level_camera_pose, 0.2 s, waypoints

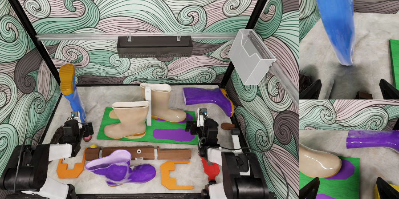R 239 777 510, -8 35 93, 100 2 7, 94. L -397 824 505, -20 52 83, 98 5 21, 94. Camera 888, -1 77 64, 100 1 0
R560694377492535593600502507094 L401706376480552583598505521094

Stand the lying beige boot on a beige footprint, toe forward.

R560690378
